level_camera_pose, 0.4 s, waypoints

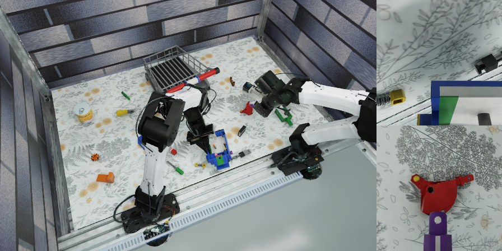R 289 868 731, -18 86 48, 62 -27 73, 18. L 73 891 532, 36 81 -47, 93 -35 11, 6. Camera 955, 0 81 59, 100 0 0
R572717433482586548562473573018 L518723383536581453593465511006

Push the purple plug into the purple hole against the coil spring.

R569714418485585551535457583013 L520721384542579455590458510000
